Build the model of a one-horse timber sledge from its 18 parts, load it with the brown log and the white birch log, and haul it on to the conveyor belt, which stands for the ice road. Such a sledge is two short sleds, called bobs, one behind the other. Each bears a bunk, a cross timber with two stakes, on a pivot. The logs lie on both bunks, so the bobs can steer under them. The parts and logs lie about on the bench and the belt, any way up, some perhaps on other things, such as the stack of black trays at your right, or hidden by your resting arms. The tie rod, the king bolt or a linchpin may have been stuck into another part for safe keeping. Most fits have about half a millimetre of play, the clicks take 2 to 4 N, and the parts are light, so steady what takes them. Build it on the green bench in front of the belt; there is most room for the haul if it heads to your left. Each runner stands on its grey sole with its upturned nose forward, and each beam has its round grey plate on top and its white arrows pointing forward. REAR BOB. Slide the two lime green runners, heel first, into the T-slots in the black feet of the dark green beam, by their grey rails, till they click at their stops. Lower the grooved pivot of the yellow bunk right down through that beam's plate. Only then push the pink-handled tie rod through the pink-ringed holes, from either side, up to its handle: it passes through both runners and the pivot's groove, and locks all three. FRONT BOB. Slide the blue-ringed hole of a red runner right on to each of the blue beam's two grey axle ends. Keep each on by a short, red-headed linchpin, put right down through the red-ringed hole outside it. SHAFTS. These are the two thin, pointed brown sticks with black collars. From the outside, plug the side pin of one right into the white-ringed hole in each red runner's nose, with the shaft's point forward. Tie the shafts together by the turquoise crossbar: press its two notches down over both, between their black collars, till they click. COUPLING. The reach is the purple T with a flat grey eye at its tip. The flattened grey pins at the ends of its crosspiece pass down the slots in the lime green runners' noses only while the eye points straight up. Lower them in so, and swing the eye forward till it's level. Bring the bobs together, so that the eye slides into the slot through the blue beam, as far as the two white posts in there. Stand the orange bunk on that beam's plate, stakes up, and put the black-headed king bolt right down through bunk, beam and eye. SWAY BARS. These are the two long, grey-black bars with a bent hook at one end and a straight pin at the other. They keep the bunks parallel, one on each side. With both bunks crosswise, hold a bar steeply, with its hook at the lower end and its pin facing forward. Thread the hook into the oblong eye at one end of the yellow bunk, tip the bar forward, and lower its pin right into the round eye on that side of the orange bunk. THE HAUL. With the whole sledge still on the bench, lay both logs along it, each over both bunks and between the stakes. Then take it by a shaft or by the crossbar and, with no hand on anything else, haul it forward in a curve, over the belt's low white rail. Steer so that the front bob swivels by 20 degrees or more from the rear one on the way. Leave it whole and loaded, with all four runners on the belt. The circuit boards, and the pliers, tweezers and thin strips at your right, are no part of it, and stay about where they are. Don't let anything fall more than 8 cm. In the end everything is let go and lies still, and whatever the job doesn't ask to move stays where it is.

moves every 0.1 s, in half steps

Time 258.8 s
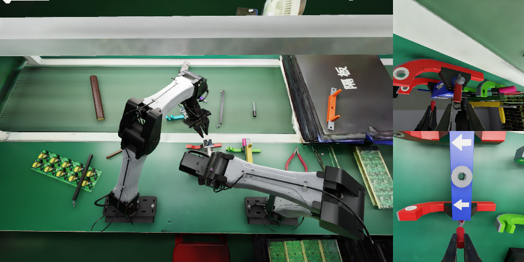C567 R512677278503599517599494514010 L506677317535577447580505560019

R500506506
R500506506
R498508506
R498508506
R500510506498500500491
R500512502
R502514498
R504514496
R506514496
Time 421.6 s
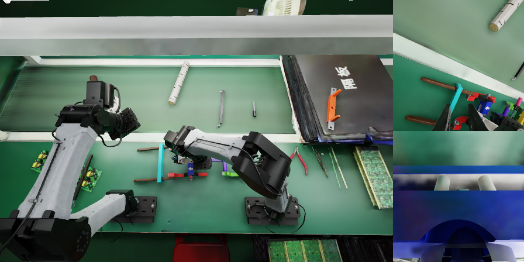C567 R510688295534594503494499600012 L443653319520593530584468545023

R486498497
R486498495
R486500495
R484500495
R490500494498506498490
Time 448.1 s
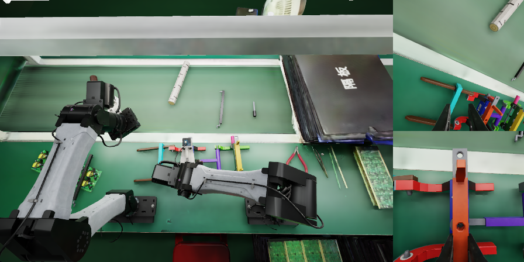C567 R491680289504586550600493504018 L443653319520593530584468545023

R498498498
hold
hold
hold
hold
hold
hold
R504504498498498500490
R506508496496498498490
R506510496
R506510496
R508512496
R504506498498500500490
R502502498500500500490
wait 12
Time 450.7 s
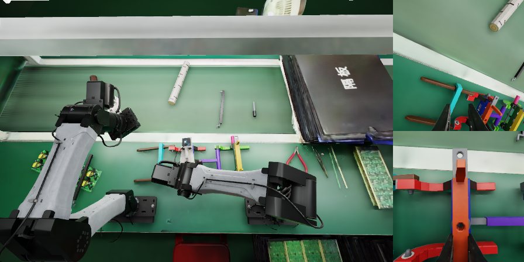C567 R491680289503587550600494505018 L443653319520593530584468545023

R510504500500500498515
R518504497498502494515
R518486489498500492514
R510454490504500494500
R498432490508500500500
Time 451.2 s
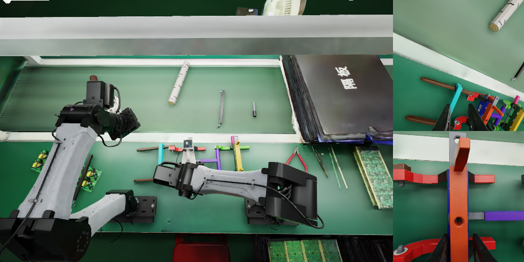C567 R493681286505589545600492505032 L443653319520593530583468545023

R488416491508500504500
R490426498510500506500
R494442506510500506500
R504460508510502502500
R502466508510502500500
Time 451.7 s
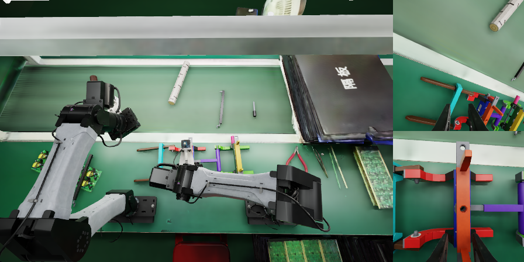C567 R491676285503589545600494505032 L443653319520593530583468545023

R500466510510500502500
R498466510510500502500
R497468512510500504500
R496474510508500502500
R498484508506500500500
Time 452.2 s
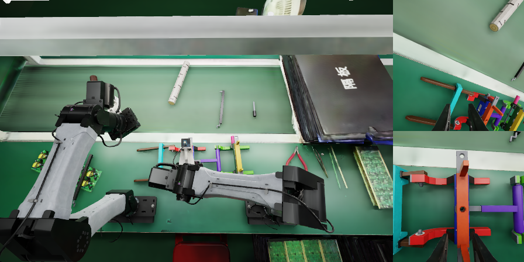C567 R491672285502588548600495505032 L443653319520593530583468545023

R500494506
hold
hold
hold
hold
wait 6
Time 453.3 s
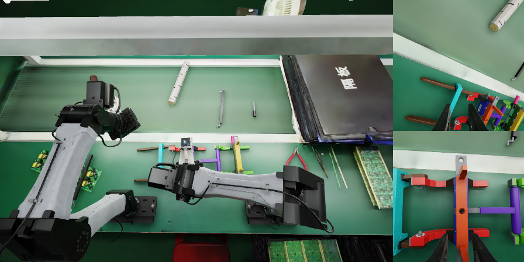C567 R491671286503587549600494505032 L443653319520593530583468545023

R521494517502500502515
R544486536504502502515
R566480549508502502508
R556482544506502500500
R554482542508498500500
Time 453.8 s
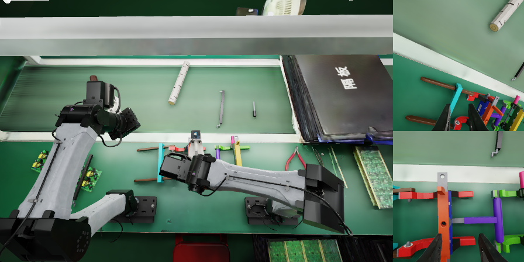C567 R499668292503586551600495503046 L443653319520593530583468545023

R556486544508496498500
R570484549510496498500
R554484542508498500500
R548484540508496500500
R552486544508496498500
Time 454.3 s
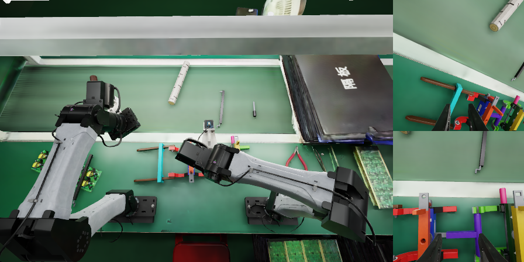C567 R509664300502584554600496502046 L443653319520593530583468545023

R564486549508496498500
R550488538508496500500
R546492536508494500500
R548498540508494500500
R560500551508494500500
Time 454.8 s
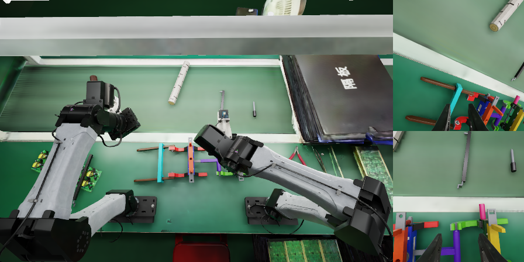C567 R523661310505581559600493500046 L443653319520593530583468545023

R542500538506494502500
R536506538506492504500
R538516540506490506500
R552522550506492506500
R534514539506492506500
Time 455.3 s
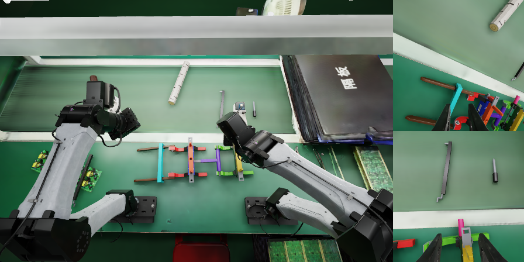C567 R536662319508579561600492497046 L443653319520593530583468545023

R522516541508488508500
R524526545510488508500
R540536552510490508500
R524524541510490508500
R516522545512488509500
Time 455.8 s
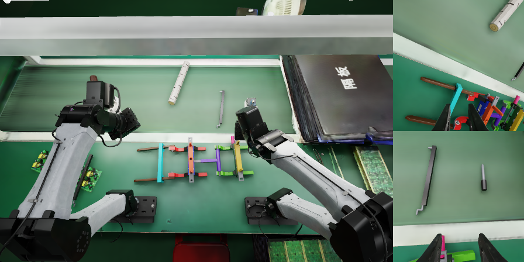C567 R546668326508577563600492497046 L443653319520593530583468545023

R520528551512488509500
R537542556512490507500
R524532543510490506500
R518526545512488507500
R522524553516488507500
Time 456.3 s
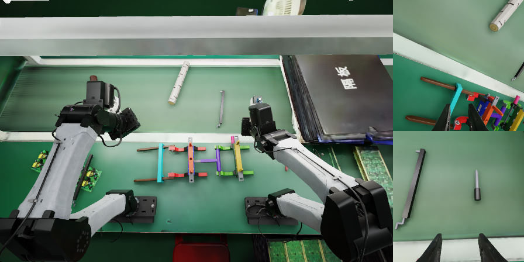C567 R554674332507576565600493498046 L443653319520593530583468545023

R535534557514490507500
R526530543512490507500
R514518541514488507500
R508510540516488507500
R510514536514490507500
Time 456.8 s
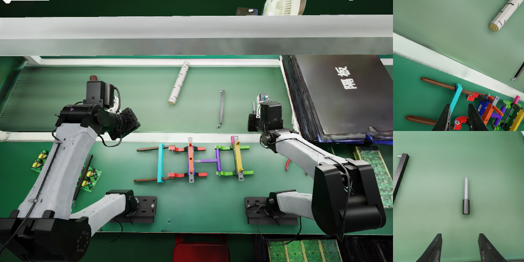C567 R563681340506574567600494498046 L443653319520593530583468545023

R509514530512490505500
R505512524510490506500
R503508520510492506500
R501508518510492506500
R501508516508494506500
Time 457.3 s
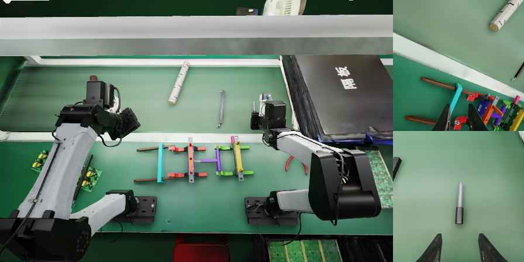C567 R566683344505572569600494499046 L443653319520593530583468545023

R501510514508494506500
R503510514508494506500
R499506512508494506500
R494504508506494506500
R490502504506494506500
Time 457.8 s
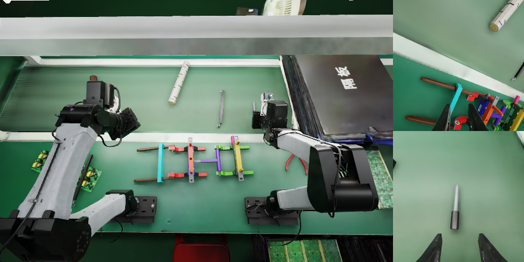C567 R568684346505571570600494498046 L443653319520593530583468545023

R490500504506494506500
R492502502504494506500
R492502502504494506500
R492504500502496504500
R494504500
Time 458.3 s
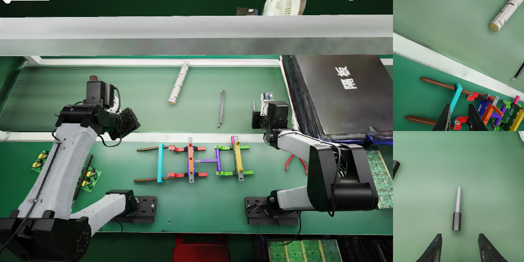C567 R567684346503570572600496500046 L443653319520593530583468545023

hold
hold
hold
hold
hold
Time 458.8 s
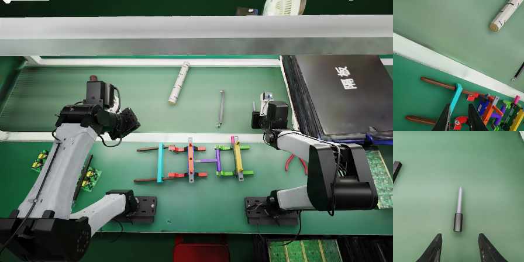C567 R567684347502569572600496501046 L443653319520593530583468545023

R499512512504506500488
R499522524506510500488
R501522524508510502493
R499516520506510502500
R499506520508508502500
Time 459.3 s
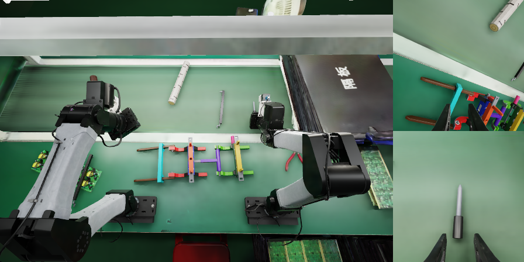C567 R567690348504569572600497498035 L443653319520593530583468545023

R497508516506508500500
R497510514504506500500
R499508512502506500500
R501502512502506500500
R503502512
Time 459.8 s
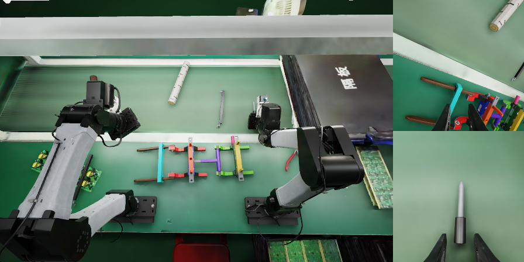C567 R566693349504570572600497497035 L443653319520593530583468545023

R503502514
R503502514
R503498514
R502496510
R502496508
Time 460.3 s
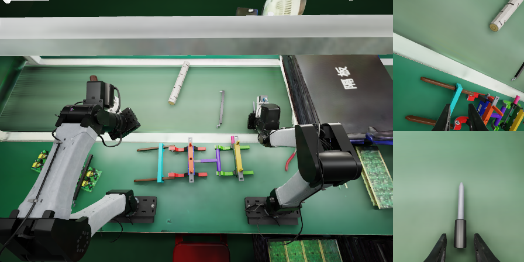C567 R566694350505569572600497497035 L443653319520593530583468545023

R502496508
R502496508
R502496508
R502496506
R500496506
R498496504
